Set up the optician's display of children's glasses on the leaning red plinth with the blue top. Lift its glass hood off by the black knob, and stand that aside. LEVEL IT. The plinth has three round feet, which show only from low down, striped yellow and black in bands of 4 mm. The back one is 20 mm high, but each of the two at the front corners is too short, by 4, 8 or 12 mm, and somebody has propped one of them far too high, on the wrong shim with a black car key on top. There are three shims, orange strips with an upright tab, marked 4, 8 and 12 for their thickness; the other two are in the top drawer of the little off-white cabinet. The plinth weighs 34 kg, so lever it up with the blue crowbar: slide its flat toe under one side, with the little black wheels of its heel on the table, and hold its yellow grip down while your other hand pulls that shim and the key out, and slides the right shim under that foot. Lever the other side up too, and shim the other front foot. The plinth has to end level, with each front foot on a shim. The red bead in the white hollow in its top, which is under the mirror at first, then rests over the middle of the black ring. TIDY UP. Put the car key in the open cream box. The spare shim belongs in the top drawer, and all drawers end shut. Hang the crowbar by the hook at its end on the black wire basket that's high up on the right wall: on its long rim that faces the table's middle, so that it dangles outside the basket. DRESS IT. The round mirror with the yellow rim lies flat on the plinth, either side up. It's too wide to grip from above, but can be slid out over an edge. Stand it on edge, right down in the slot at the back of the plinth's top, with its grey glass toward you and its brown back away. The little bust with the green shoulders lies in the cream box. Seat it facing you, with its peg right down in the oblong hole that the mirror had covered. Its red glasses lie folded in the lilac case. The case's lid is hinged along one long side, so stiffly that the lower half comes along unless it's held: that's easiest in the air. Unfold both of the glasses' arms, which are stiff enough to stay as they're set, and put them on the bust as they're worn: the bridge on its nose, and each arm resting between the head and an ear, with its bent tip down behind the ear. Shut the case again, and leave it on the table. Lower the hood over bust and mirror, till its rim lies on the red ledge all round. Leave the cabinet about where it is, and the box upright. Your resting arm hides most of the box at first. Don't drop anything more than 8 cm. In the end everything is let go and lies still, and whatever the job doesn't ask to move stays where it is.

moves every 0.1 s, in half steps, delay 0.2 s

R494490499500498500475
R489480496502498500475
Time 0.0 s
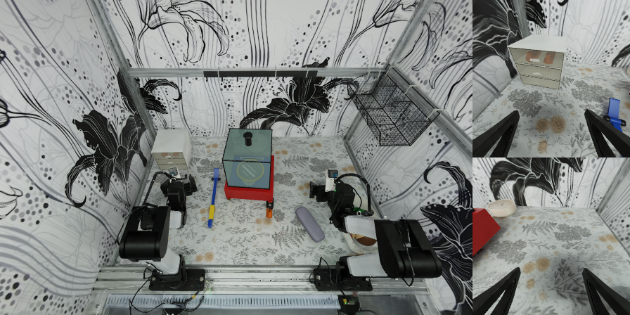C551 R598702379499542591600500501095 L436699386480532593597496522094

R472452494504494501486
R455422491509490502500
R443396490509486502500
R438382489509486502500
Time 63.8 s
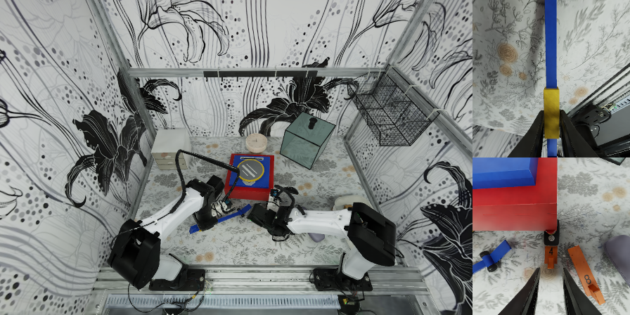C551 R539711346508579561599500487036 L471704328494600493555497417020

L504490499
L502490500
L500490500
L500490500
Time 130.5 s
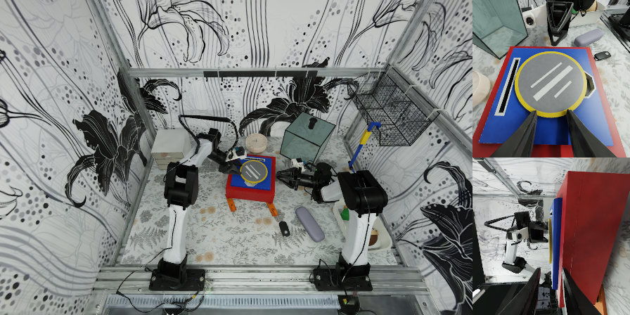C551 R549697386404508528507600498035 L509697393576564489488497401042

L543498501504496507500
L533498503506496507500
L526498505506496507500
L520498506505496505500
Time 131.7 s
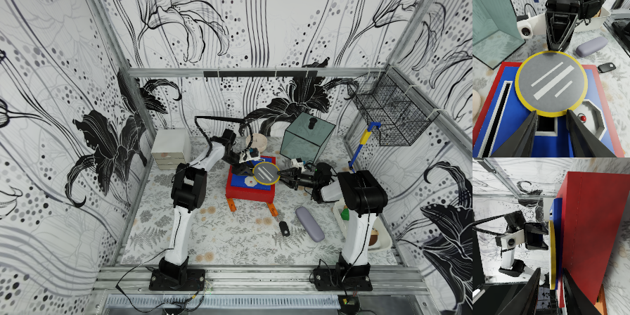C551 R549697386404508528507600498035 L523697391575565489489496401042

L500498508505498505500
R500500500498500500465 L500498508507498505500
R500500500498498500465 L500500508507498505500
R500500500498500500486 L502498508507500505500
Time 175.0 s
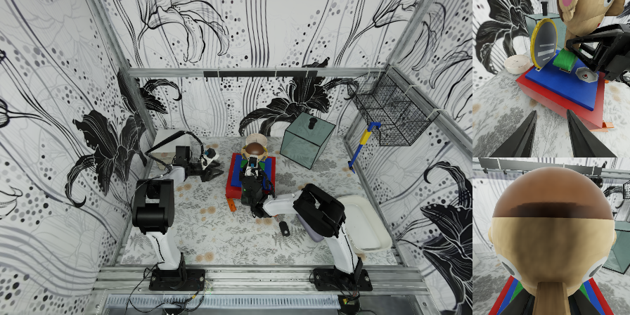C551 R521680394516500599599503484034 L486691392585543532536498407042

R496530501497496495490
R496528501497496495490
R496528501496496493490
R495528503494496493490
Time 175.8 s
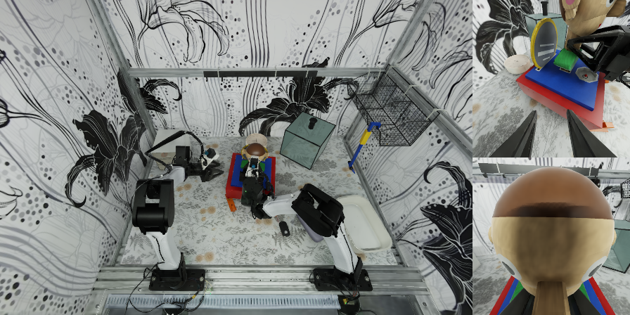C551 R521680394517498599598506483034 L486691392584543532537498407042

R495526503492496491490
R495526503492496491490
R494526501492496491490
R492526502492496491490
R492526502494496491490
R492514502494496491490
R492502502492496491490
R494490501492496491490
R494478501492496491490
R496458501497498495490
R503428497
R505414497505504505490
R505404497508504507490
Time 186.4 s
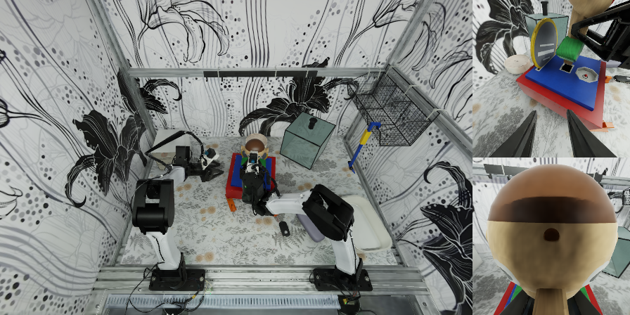C551 R521674393515501599599500485034 L486691392584543532537498407042

R495510505
R497502503
R498496502
hold
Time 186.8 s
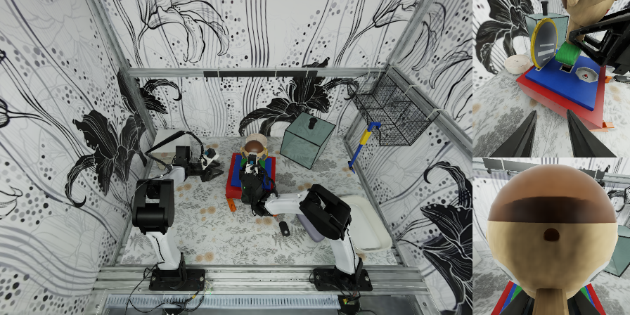C551 R520676394515502599599499485034 L486691392584543532537498407042

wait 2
R498502502496498501490
R499504504495498503490
R499504504
R500504502
R504502501
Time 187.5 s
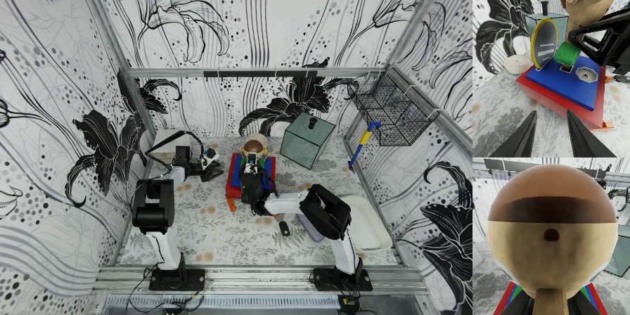C551 R519676394514503599599500486034 L486691392584543532537498407042

R504500501
R504506501
R506512501
R504518501
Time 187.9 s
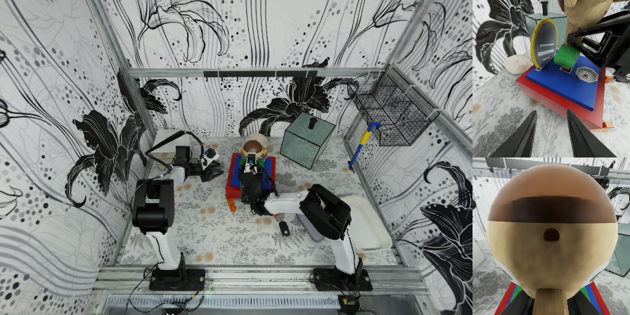C551 R519677394513504599599500487034 L486691392584543532537498407042

R504524501
R504530501
R506536501
R506534499
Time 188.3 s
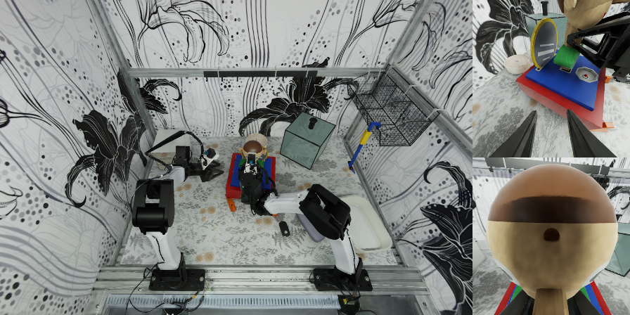C551 R519678394513504599599501487034 L486691392584543532537498407042

R508534498
R508540498
R508546498
R510548498494500493490
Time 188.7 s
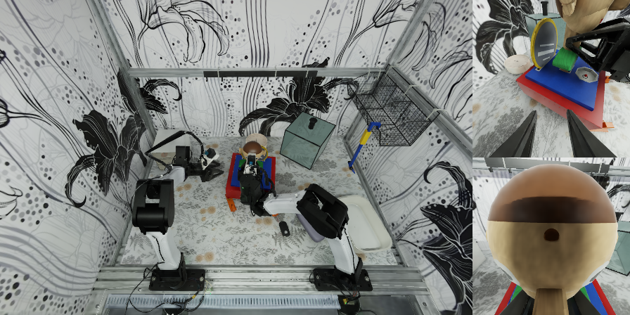C551 R518679394513503599599502487034 L486691392584543532537498407041

R510548498494500491490
R510548498492500490490
R510548498492500490490
R510548498491500488490
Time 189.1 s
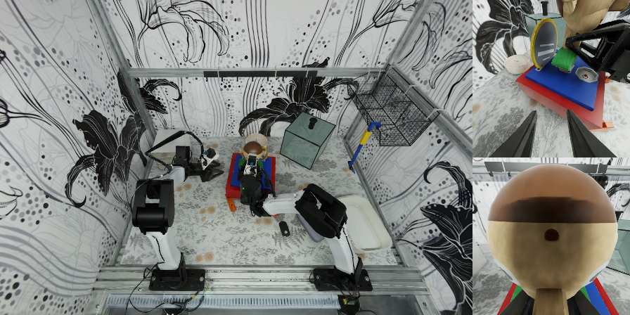C551 R518679394513501599599505487034 L486691392584543532537498407041

R510548498491500488490
R510546498491502488490
R508546498489502486490
R508546498489502486490
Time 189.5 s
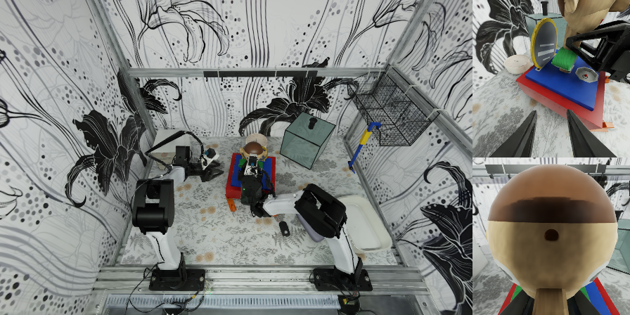C551 R519679394512500599599507488034 L486691392584543532537498407041

R506544499488502484490
R506544499488502484490
R504542499488502484490
R504542499488500484490
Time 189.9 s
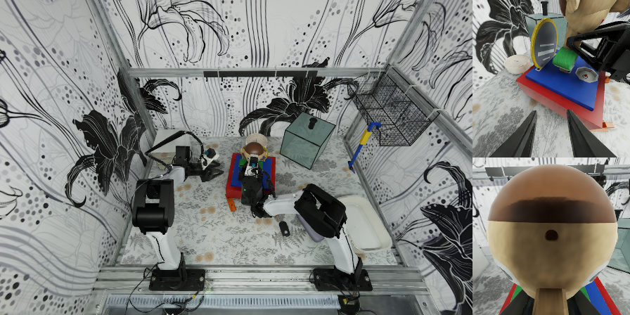C551 R519679394512500599599509488034 L486691392584543532537498407041

R504542499488500484490
R504542499488500484490
R504542499488502484490
R504542499488502482490
R504542499488502482490
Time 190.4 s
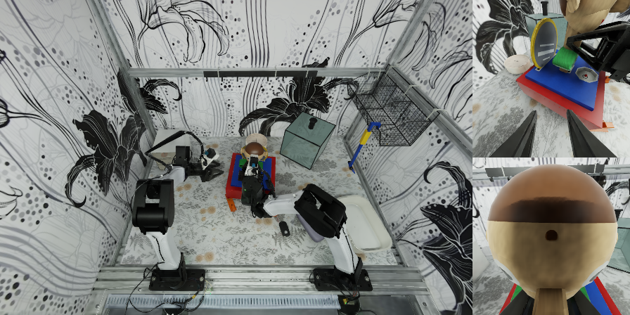C551 R519679394512499599599509488034 L486691392584543532537498407041

R502542500488500482490
R502542500488500482490
R502542500488500482490
R500500500500500500490
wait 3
R502490500496502493490
R502478500492502490490
R503464497491502486490
R503452497488502482490
R505458495491504486490
R505466495496504493490
R505472495
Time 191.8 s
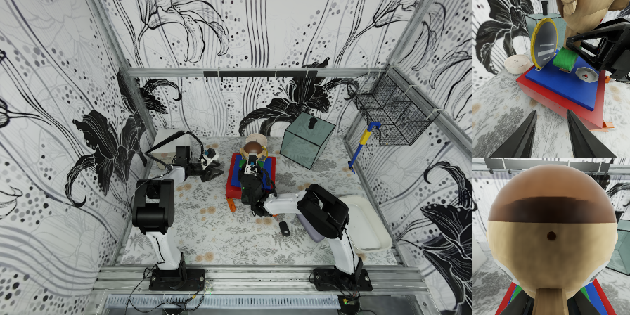C551 R519679394512504599599502488034 L486691392584543532537498407041

R507478494
R507478494
R507478494
R507478494
R507478494
R507478494
R507478494
R507478494
R505480497
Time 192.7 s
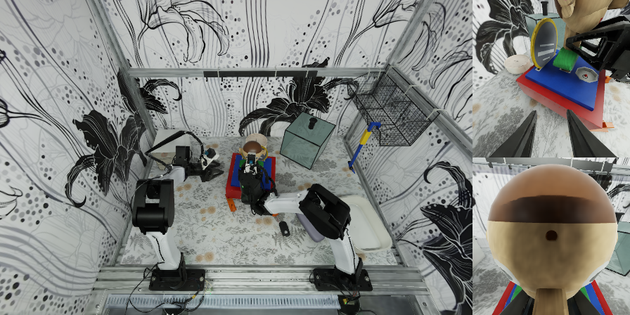C551 R519679394512505599599500488034 L486691392584543532537498407041

R500470498506502507490
R500470500506502507490
R500472500506502507490
R500472500506502507490
R500472500506502507490
R500472500506502507490
R500476502506502507490
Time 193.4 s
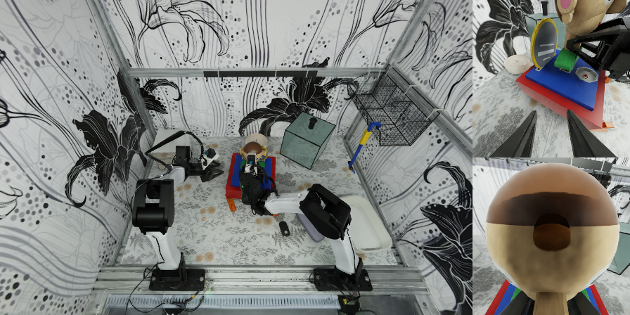C551 R520680394514507599599496487034 L486691392584543532537498407041

R498480502506500509490
R489482504507494513490
R485482505507492513490
R485482505507492513490
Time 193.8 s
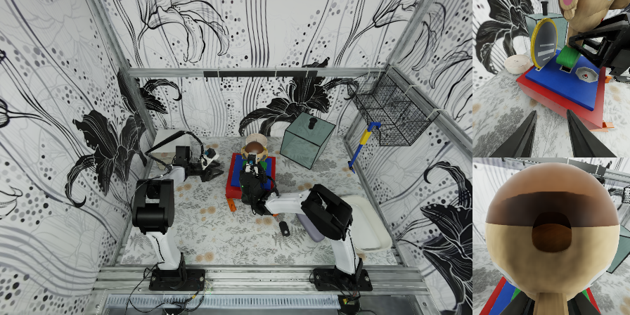C551 R522679393518507598598493483034 L486691392584543532537498407041

R487484505506492511490
R488488503504494509490
R492494502503496505490
R496498501
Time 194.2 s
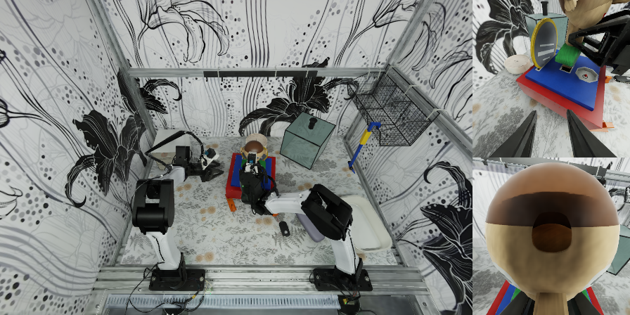C551 R521677394516505599599496485034 L486691392584543532537498407041

hold
hold
hold
R500504500
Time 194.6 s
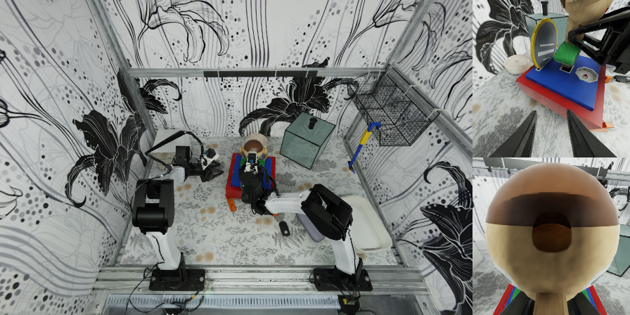C551 R520676394514504599599499486034 L486691392584543532537498407041

R500504500
R500504500
R502504500
R502504500
R502504500
R502508500
R502512500
R502516500
R503520497
R503522497
R504522499
R504524499
R504526499
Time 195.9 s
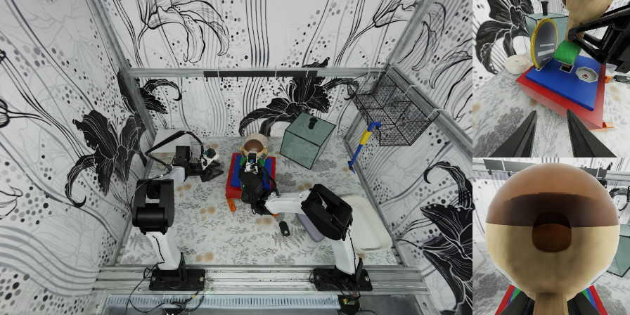C551 R520675394513503599599501486034 L486691392584543532537498407041

R503526497
R503526497
R503526497497500495490
R502526500495502495490
R500520500
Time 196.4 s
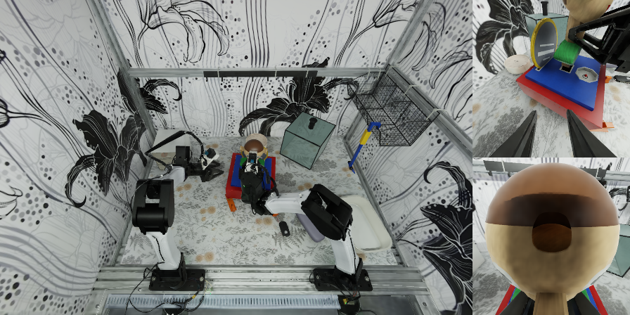C551 R520676394513503599599501486034 L486691392584543532537498407041

R500514500
R502508500
R502504500
hold
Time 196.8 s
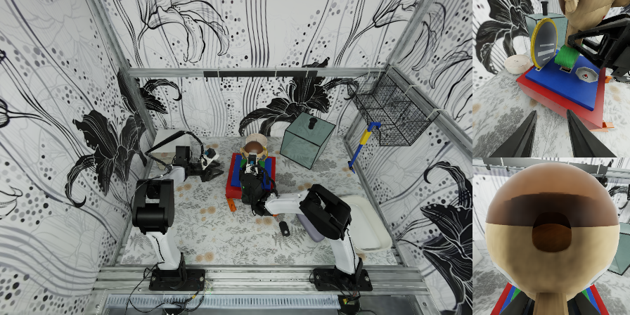C551 R520678394514504599599500486034 L486691392584543532537498407041

hold
hold
hold
hold
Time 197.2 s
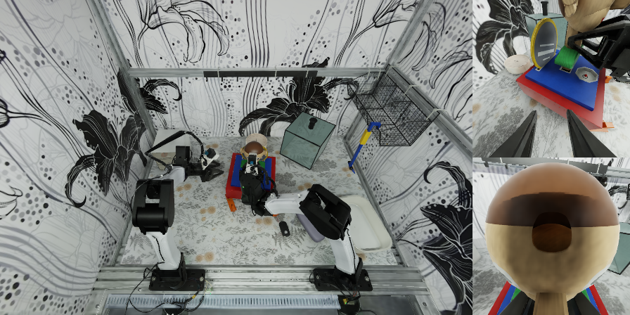C551 R520679394514505599599499486034 L486691392584543532537498407041

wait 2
R496496501
R494496501
R494496501
R495496503
R495500503
R493502504
R494506501
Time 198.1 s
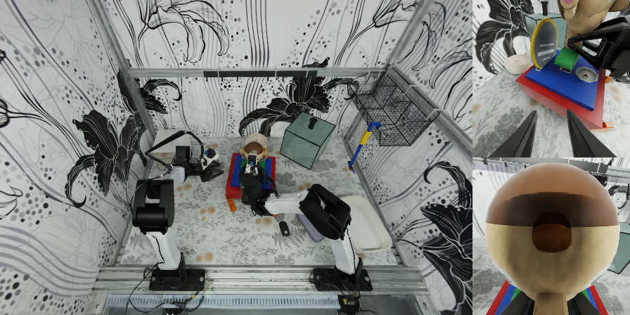C551 R520679394515505599599498485034 L486691392584543532537498407041

R494506501
R496508501
R496510501
R498506500
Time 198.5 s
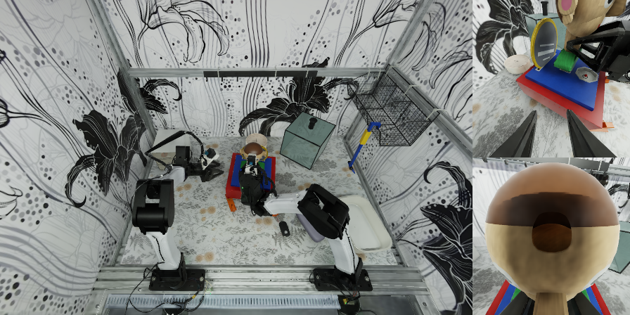C551 R520680394515506599599498485034 L486691392584543532537498407041

hold
R498492498505498503490
R498492498505498505490
R498494498
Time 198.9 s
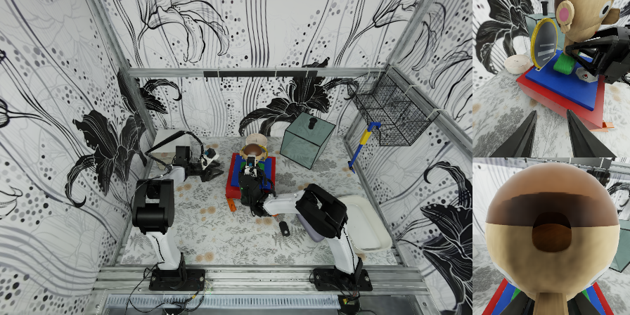C551 R520682394515506599599497485034 L486691392584543532537498407041

hold
hold
hold
hold
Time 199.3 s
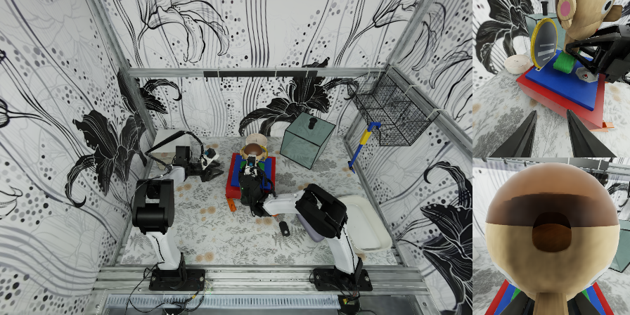C551 R520682394515505599599499485034 L486691392584543532537498407041

hold
hold
hold
R498506500
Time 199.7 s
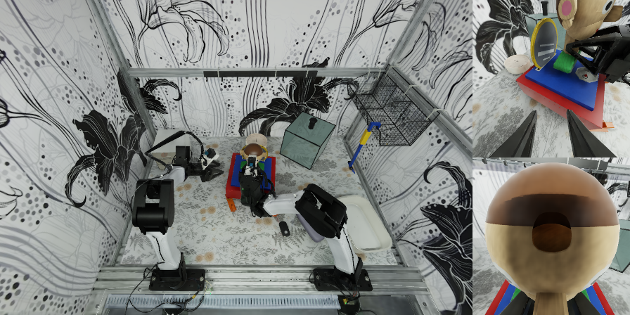C551 R520682394515504599599500485034 L486691392584543532537498407041

R498512500
R498514500
R498520500
R498526500
R498528502
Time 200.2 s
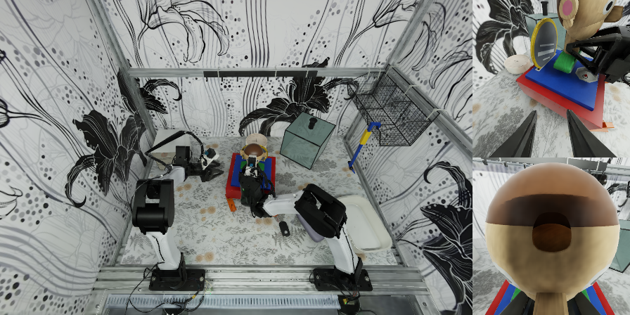C551 R520682394515503599599500485034 L486691392584543532537498407041

R498528502
R497528503495498495490
R497526503495498495490
R497526503493498495490
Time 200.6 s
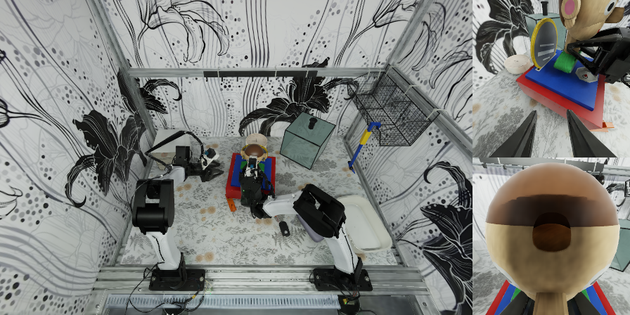C551 R520682394516502599599502484034 L486691392584543532537498407041

R495526503492498493490
R495526503492496493490
R497524503495498495490
R498510502
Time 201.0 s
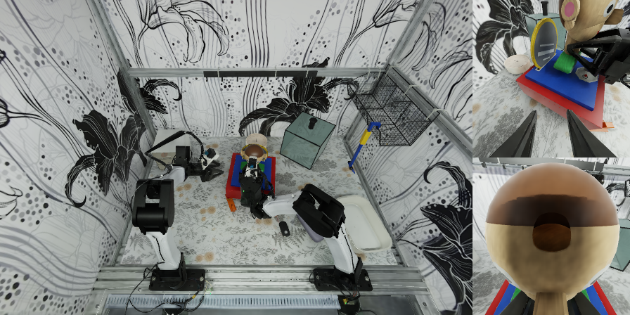C551 R520683394516503599599501484034 L486691392584543532537498407041

R498508502
R498508502
R496508501
R496508501
R496508501
R498508502
R498508500
R498508500
R496508501
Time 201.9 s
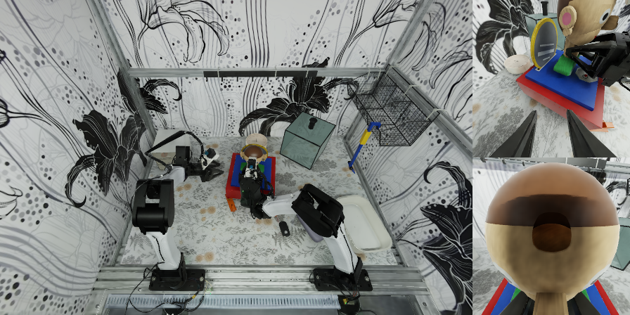C551 R520684394516503599599501484034 L486691392584543532537498407041

R498508500
R498508500498498498523
R498508500497498497523
R500506500497498497517
R508500498
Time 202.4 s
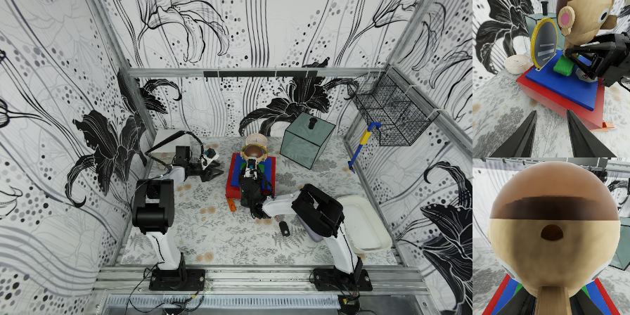C551 R520684394515504599599501485038 L486691392584543532537498407041

R508500498
R508500498
R508500498 L502496489502500498539
R505500497 L504490479501498496539
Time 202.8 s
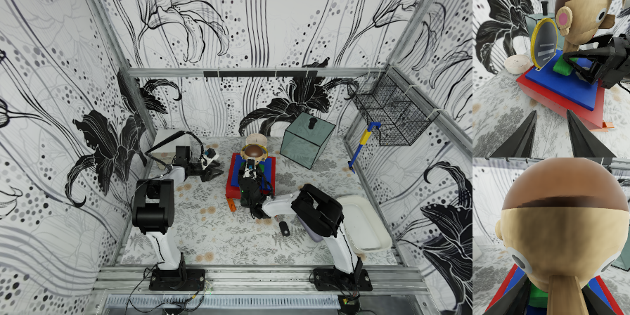C551 R519685394513504599599501487055 L486691392584543532537498407041

R504500483 L506476454503494493522
R502500471 L509454437509492492500
R503500467 L509446445510492492500
R499496455 L513444446512490491500
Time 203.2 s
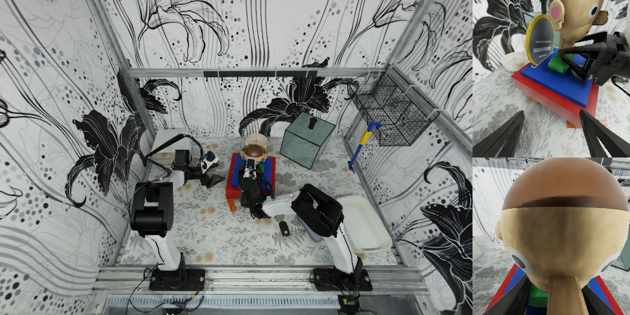C551 R519685394513504599599501487055 L486692388584543533538496407078

R497492446 L515450446509488492500
R497486439 L514456432506488491500
R499482449503504505500 L510458453507488492500
R504462452506504511495 L508460453509486492500
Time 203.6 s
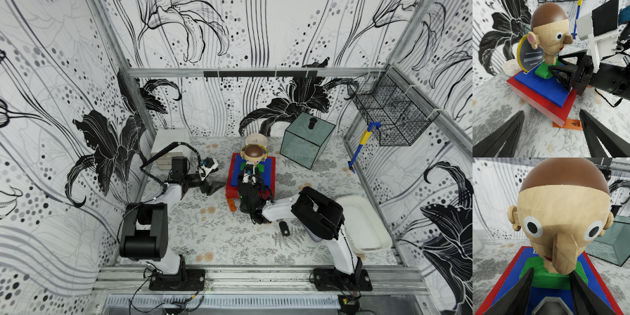C551 R518687389513506599599497487055 L487685376585537538541498409078

R506448454508504517495 L510462449506484491500
R507446445506502517500 L510462434506482489500
R504446454506502517500 L508462453506486491500
R510458463497494513500 L518472459509476484500
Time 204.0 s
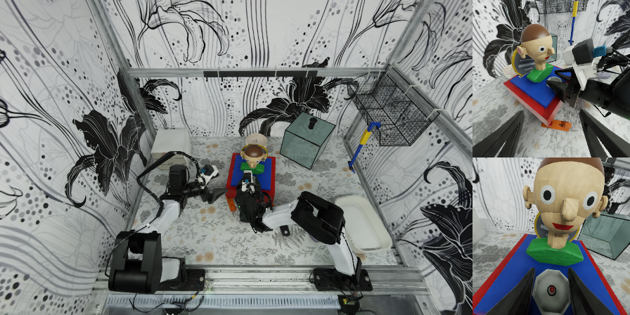C551 R517692380511509599599490490051 L490678364584532543546500411078

R518470470486486509500 L527488462511466475500
R522480467477480507500 L525500466511464473500
R515486466471474506500 L513482493515462474500
R518500459466474505500 L497466525514466481500
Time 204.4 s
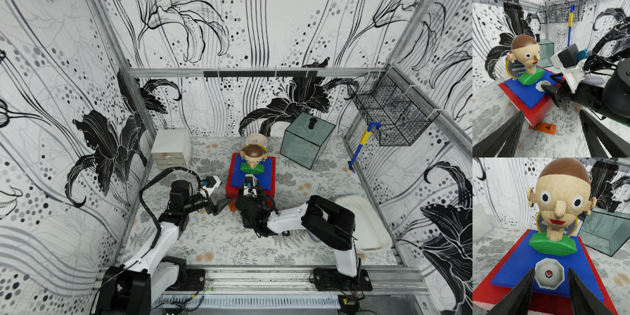C551 R518691374508514599599489494051 L494676354583526549550500414078

R525516454462474504500 L488466529511474485500
R533526446458478503500 L487472525508482490500
R538528441456480503500 L491480516507488494500
R544528439456486505500 L494486511505492497500
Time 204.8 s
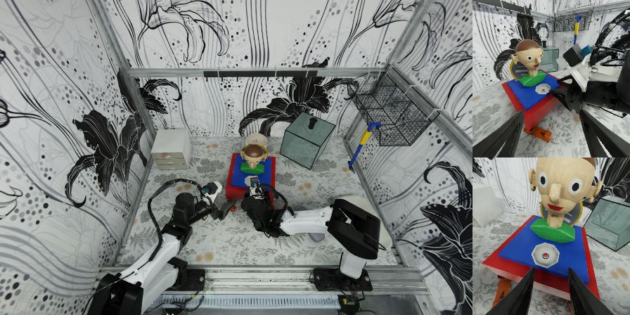C551 R522693366494534594599488510051 L496676351579517559560498420079

R548528437456488505500 L494488509505494497500
R535518456469494507500 L497490507505496497500
R537516453469496507500 L499494504
R541516450468498505500
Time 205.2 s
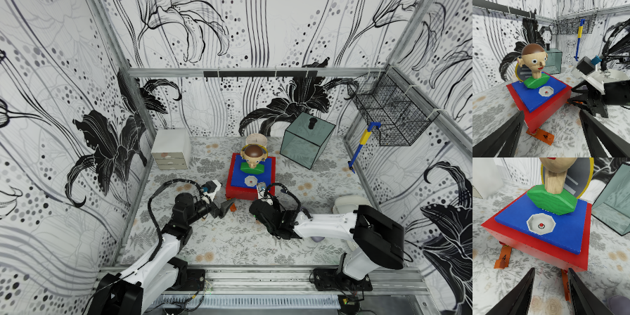C551 R529699356488556582597489521051 L496675353577515562563499422079

R537508455473500506500
R541506452473502506500 L500504500
R546510447471504506500 L500504498
R545512452475504505500
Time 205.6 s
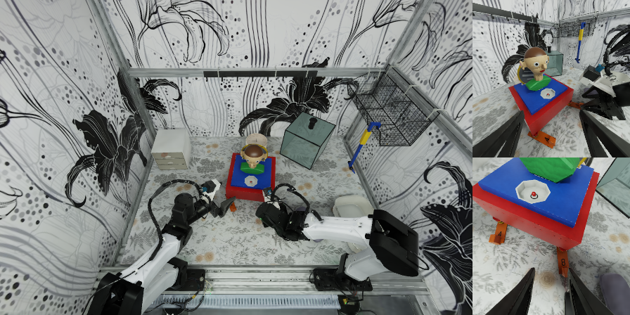C551 R536704348488570571596491525051 L495674353577513563564499423079

R548512449473506506500
R544510450473506506500
R542510450474506503500
R528502467483506506500
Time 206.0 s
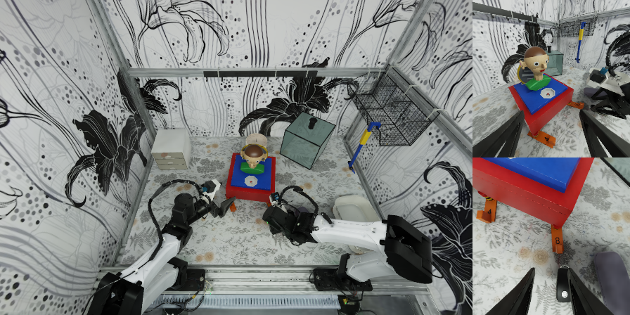C551 R544708339491581558597493525051 L495674353576513563564499423079

R523502473487506505500
R520500477489504506500
R520496479491504506500
R515494484493504508500
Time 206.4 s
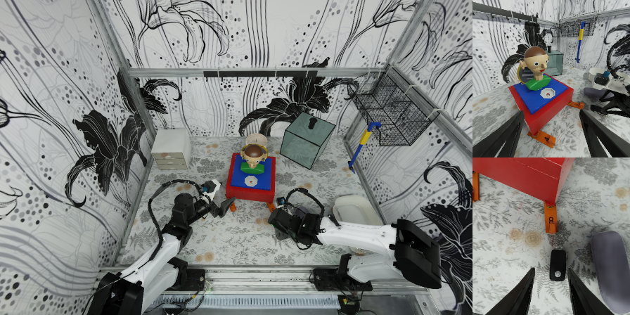C551 R550711332494588547597494523051 L495674353576513563564499423079

R510492490495504507500
R507494492497504507500
R502490500500502508500
R502490502502502508500
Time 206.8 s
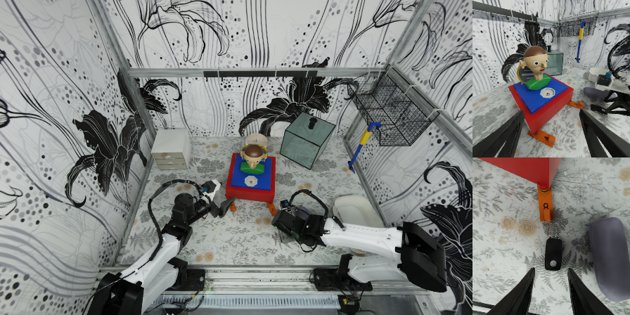C551 R553712328495591541597495522051 L495674353576513563564499423079

R502490502502502508500
R503490497502502508500
R500490500502502508500
R497488505504502507500
